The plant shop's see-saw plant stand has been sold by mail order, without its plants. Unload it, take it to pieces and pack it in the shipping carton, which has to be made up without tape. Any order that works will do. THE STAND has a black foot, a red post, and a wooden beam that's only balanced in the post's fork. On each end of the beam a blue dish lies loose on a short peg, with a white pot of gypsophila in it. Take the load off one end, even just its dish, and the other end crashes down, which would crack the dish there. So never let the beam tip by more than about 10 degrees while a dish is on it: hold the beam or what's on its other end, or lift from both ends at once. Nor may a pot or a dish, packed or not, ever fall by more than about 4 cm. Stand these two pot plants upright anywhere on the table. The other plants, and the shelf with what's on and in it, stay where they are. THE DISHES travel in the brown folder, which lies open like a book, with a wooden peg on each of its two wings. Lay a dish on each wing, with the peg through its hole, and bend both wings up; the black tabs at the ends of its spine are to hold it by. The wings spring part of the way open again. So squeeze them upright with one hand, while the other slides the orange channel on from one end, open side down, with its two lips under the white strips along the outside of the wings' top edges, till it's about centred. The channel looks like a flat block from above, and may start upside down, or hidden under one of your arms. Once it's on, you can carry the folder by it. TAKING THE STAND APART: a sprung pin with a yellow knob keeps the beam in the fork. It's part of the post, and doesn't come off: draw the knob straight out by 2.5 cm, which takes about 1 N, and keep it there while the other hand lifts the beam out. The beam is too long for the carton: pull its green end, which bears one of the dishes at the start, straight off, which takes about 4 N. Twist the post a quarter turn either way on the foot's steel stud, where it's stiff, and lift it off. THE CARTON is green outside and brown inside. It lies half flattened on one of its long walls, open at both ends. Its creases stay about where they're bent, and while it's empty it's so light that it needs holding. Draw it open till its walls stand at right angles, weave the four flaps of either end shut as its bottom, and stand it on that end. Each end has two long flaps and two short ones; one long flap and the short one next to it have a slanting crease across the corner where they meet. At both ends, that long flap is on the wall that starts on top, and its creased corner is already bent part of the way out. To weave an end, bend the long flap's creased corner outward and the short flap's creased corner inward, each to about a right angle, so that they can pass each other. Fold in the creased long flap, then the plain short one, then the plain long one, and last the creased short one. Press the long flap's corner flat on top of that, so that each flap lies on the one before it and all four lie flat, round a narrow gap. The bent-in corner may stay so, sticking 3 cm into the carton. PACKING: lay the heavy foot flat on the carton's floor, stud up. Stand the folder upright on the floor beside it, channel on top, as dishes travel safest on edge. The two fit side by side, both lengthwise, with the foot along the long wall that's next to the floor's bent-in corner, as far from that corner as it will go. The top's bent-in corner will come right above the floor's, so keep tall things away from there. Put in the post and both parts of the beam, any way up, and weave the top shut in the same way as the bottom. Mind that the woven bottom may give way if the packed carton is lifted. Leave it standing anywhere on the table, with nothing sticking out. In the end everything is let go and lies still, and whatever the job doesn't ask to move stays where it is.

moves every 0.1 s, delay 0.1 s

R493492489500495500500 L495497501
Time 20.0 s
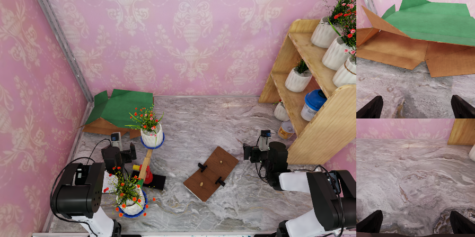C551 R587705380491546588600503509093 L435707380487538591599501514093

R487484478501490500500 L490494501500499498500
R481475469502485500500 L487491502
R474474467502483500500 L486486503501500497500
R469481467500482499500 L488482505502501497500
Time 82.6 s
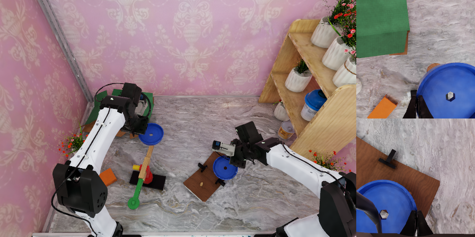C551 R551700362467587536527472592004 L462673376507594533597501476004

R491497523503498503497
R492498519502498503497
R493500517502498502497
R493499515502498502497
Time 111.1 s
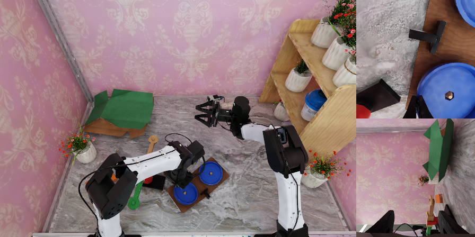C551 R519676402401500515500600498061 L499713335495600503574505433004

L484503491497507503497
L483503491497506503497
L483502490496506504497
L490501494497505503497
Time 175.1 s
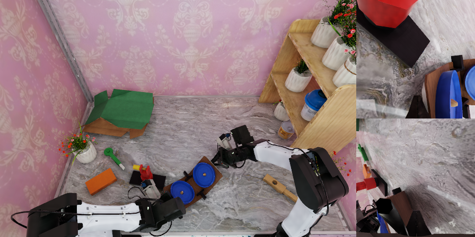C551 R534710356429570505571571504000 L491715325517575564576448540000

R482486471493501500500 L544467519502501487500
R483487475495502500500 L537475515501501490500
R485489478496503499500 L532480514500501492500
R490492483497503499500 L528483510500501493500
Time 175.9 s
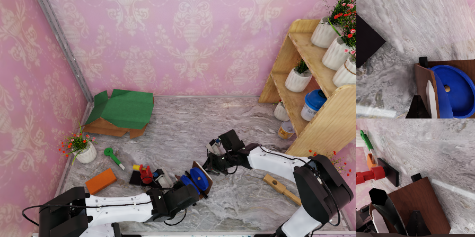C551 R523705346429571499571571500000 L504706331522571567571442539000

R493492488 L524485509500501491500
R491492487499500502500 L524485509500502491500
R490491486 L525485509500502491500
R492491488499499503500 L523486508500502492500
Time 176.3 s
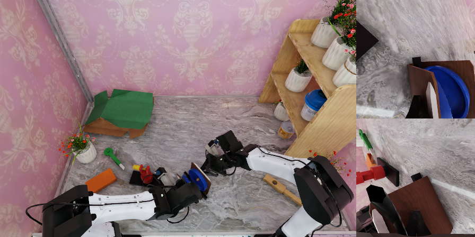C551 R522705344430571500571570499000 L506705333523571566571441539000

R494492489500499503500 L521487506500502492500
R496492491500499503500 L520488505500501492500
R496492491500499503500 L520488505500501492500
R496492491500499503500 L520487505500501492500
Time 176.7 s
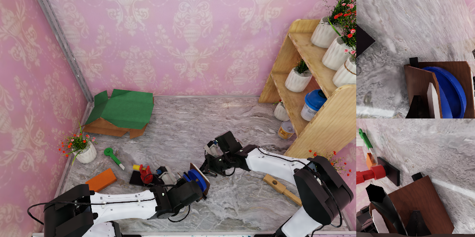C551 R521705344430571499571570499000 L507705333523571566571441539000

R496492491500499503500 L519487505500501492500
R496492491500499503500 L519487505500501491500
R496492491500499503500 L519487504500501491500
R496492491500499503500 L519487504500501492500
R496492491 L519487504500501492500
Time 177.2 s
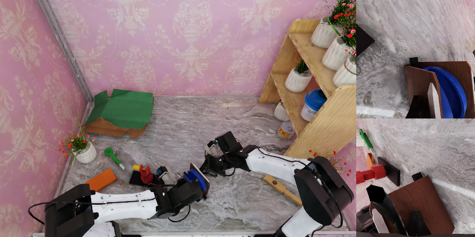C551 R521704343429571500571571499000 L507705333523571566571441539000

R497495493 L519487505500501491500
R498498496 L519487505500501491500
R500500498 L519487505501501491500
R500500498 L519487505501501491500
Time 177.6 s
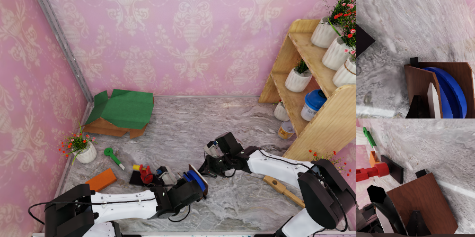C551 R520703342429570500570571500000 L507705333522572566571442539000

R500500498 L519487505501501491500
R500500498 L519487505500501491500
R500500498 L519487505501501491500
R500500498 L519487505501501491500
R500500498 L519487505501501492500
R500500498 L519487504501501492500
R500500498 L519487504501501492500
L518487504501501492500
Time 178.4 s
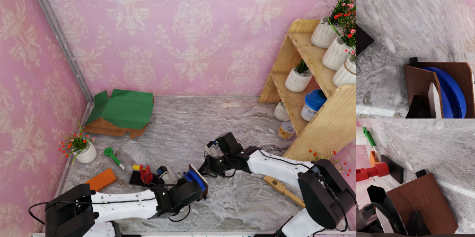C551 R520703342429570500570571500000 L507705334523572566571442539000

L517487504501501492500
L518487504501501492500
L518487504501501492500
L518487504501501492500
L518487504501501492500
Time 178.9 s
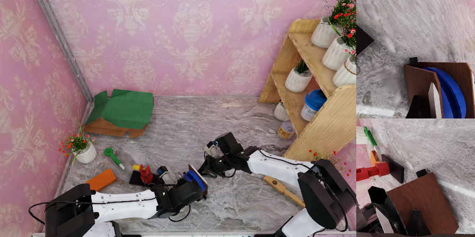C551 R520703342428569499569572500000 L507705334523572566571442539000

L517487504501501492500
L516488504501501492500
L513489504501500493500
L510490504501500494500
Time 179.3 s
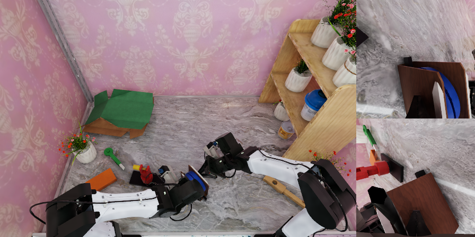C551 R520703341428570498570572499000 L509704334525572565570440539000

L510490504502500494500
L509491504502500494500
R510494511501501499500 L498487496501500495500
R521489520502502499500 L487483487501499497500
R520489520502501499500 L485484487
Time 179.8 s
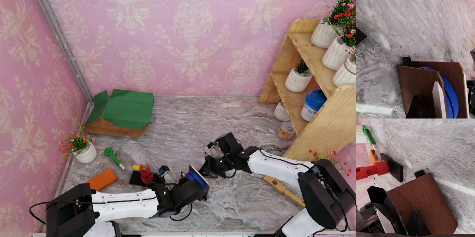C551 R522703341428569497569572498000 L510701334528570566567437538000

R522481520506501498500 L474484486497495503500
R524476517509500496500 L463487488493490509500
R526468512513500494500 L456478492489484511514
R527463509515500494500 L451470496487479511506
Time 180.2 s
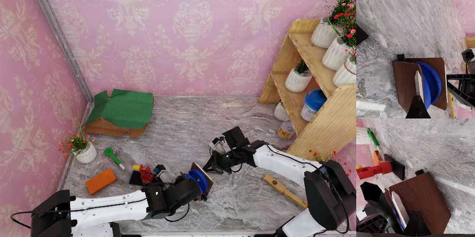C551 R527696344427568498568573500000 L507691331528570566562435543003

R529464503517500492514 L442476498485477513507
R531468500517501490506 L432486498483476515500
R532475497518501488509 L426497495481477515515
R532479496520502488500 L427500492481478513512
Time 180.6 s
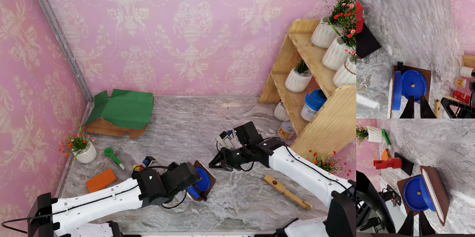C551 R532684341427568504568573512008 L499679335515576564552439560012

R527487500517502488506 L441504488483484511506
R526495496518503488516 L444505487483485509511
R526505490519503486515 L444506488483485508511
R524508491517503487508 L448506489484486507506
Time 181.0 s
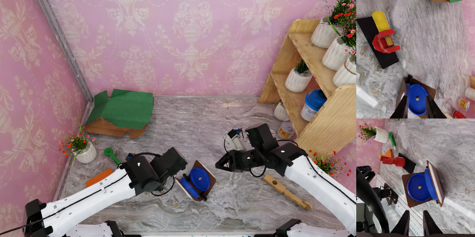C551 R537676336428568514569568525023 L484676337501583556541448575028

R520510490519503487515 L448507487484487505511
R518515492521504487515 L448509487484487504511
R516518494519505488508 L452510486484488504506
R514518499521506489514 L453511486484489503511
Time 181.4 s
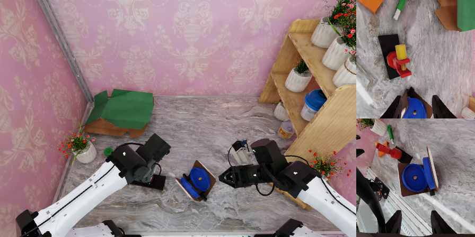C551 R540678325432570520572559538041 L470675340493587548526455585042

R510518503523507490514 L453513486483489502511
R509518506521508491507 L456513485484490502506
R507519508522509492512 L458515484484490501511
R505518511523510494512 L460518484484490499511
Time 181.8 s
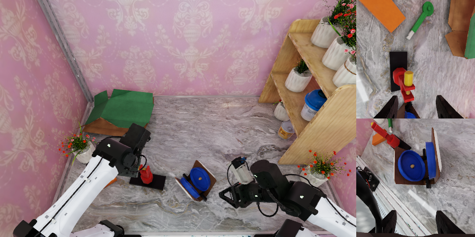C551 R541685317434570526572548551057 L457677343487591540510462592055

R504516513521511495507 L464518484484491499506
R503516514521512495512 L464523484483490498511
R500516517523513497512 L466527484482489496511
R500513518521512498506 L471526484483491496505
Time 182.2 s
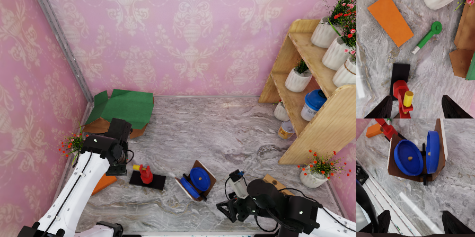C551 R540693311436569534571536560075 L444679344485594532495467594070

R499515520522513498512 L472529483483489495510
R496513523524513500512 L473533484484488493510
R496510522522512500506 L478531483485490493506
R494512524522512501500 L479535482485488492508
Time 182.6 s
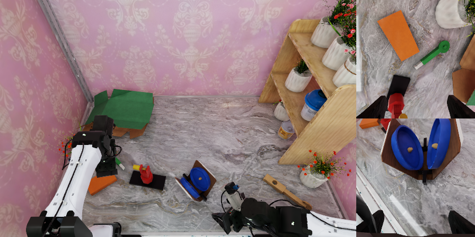C551 R539704308438567541571524567089 L432685346485596522479475594082

R490510528524512503500 L481537484485487491508
R492505526522511503500 L487533482486490492500
R490503527522510504500 L488535482486489491500
R486495530523509507500 L493532481487489491500
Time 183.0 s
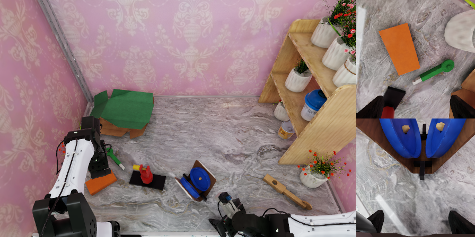C551 R537716309443565550572509569089 L423693347488598515464482591090

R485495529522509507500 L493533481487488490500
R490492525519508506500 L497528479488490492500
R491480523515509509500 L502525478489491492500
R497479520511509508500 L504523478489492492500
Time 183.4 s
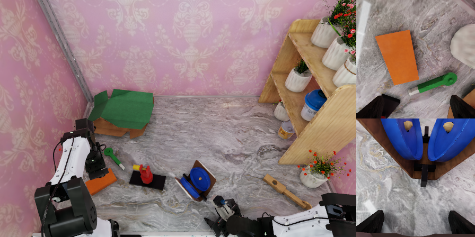C551 R534720312443560556571502571089 L419699348491599511455486588090

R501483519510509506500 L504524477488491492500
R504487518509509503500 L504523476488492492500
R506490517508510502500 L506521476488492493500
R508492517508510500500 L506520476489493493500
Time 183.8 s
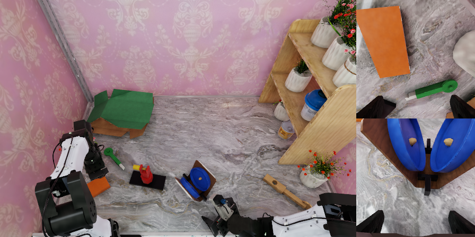C551 R532717312439555557570504571089 L417702349494599510450488586090

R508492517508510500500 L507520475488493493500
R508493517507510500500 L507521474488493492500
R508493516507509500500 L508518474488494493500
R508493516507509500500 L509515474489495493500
